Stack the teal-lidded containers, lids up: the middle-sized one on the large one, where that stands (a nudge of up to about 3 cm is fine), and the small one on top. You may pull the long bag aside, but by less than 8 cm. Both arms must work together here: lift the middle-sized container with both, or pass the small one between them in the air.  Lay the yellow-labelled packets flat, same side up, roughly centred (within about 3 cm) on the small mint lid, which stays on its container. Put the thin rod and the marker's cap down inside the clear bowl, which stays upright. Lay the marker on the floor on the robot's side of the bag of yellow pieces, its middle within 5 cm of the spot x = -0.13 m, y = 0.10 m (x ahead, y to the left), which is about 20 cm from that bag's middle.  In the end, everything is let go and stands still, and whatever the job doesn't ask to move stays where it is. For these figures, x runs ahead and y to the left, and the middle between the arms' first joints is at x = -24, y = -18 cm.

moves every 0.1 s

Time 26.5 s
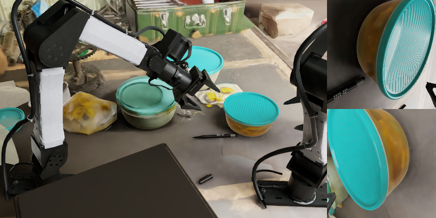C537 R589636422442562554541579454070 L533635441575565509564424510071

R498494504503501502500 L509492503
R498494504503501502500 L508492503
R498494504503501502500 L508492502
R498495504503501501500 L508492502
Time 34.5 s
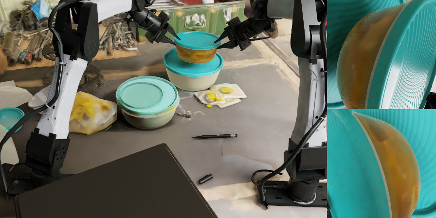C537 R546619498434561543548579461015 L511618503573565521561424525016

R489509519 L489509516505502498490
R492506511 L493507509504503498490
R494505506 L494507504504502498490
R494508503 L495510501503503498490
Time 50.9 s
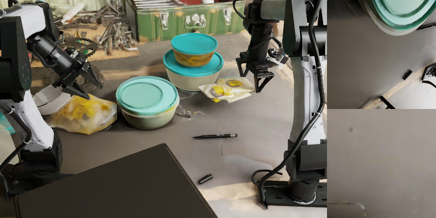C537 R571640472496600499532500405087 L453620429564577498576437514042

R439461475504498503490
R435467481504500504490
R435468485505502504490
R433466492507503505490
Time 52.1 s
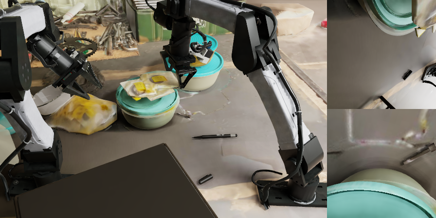C537 R509632464491599505540509409087 L453620429564577498576437514042

R466508497501504503490
R481507497500504503490
R488503498501503503490
R491502497501502503490
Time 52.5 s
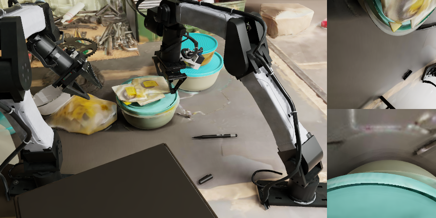C537 R504637465490599506538509408087 L453620429564577498576437514042

R494505494
R494500493
R494494494
R494492494
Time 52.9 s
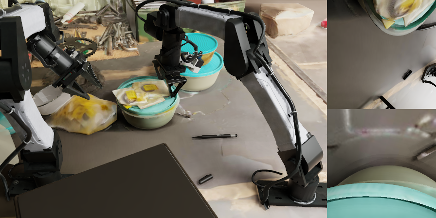C537 R504640465491599505537508408087 L453620429564577498576437514042

R494492494
R494492494
R494492494
R494492494
R494493495
R495493495
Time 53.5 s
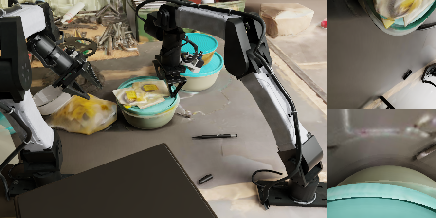C537 R504640465491599505537508407087 L453620429564577498576437514042

R495492495
R495492495
R495492495
R495492495
R494492495
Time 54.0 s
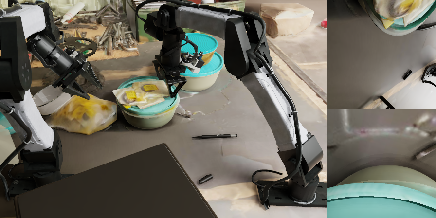C537 R504640464491599505536508407087 L453620429564577498576437514042

R495493496
R497493498
R499493499
R499493500
R499493500
R499493500
R499493500
R499493500
R499493500
R499493500
R499493500
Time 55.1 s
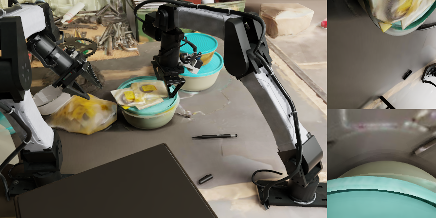C537 R503639463491599505537508407087 L453620429564577498576437514042

R499493500501500501514
R499493500501500501505
R499493500
R499493500
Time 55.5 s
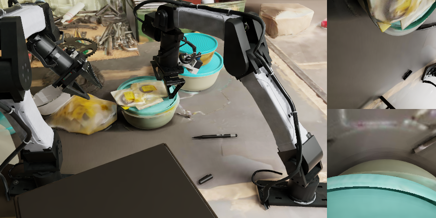C537 R502639463491599505536508407091 L453620429564577498576437514042

R500493501
R500493501
R509489505 L509501496
R518484509 L517503491501501501500
R536477511502497501500 L533503483504505505500
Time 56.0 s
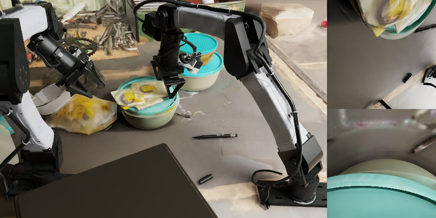C537 R503639463490599504537508407091 L457620430563577501577437509042

R552470514504495501500 L544504473504508509500
R571465508508485498500 L554504468506513516500
R579465500512474497500 L557507467508515522500
R583468490514465493500 L559508471511516527500
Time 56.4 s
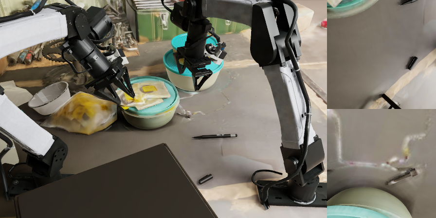C537 R525631463489599508547512413091 L478619418553585493582447479042

R585472485516460490500 L560504480516517528500
R586477482516458487500 L561505484518518527500
R587480480515457485500 L561507484519521526500
R587481480514456483500 L560510481517524526500
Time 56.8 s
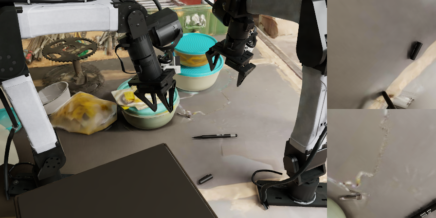C537 R551623455492598520575519437091 L502620407525596492581474448042

R586482480514456481500 L562511480516528524500
R584483480513456480500 L557516479513527520500
R582483480511456479500 L553520477511526516500
R573484485508462481500 L535526478509518511500
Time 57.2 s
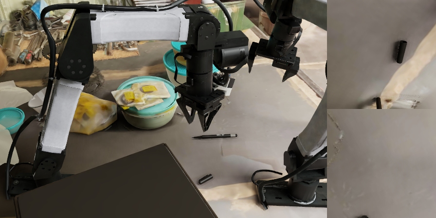C537 R579617448498595532594512469091 L523626398501600496566496425042

R562487488506467484500 L522530480507512506500
R544491492502475489500 L507526486506506503500
R530494493500482493500 L503522490505503501500
R515496497500487497500 L495519495504501504500
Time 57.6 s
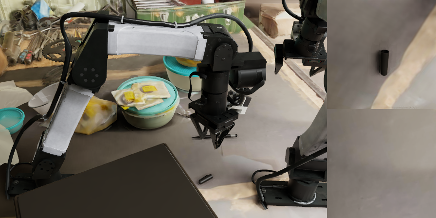C537 R594614446502594535599502488091 L528632392500600498560498420042

R507496498500492499500 L493512498504500504500
R503496499500494500500 L494508500504500503500
R503496499500497500500 L494508500504500503500
R503496499 L494508500504500503500
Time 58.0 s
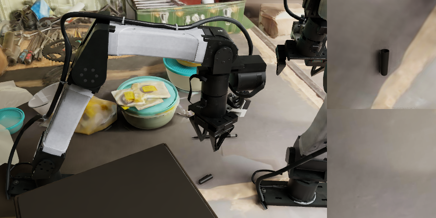C537 R594614446501594535600502493091 L527633392500600498560498420042

R503496499 L494507500504500503500
R503496499 L494507500504500503500
R503496499 L494507500504500503500
R503496499 L494507500504500503500
R503495500 L494507500504500503500
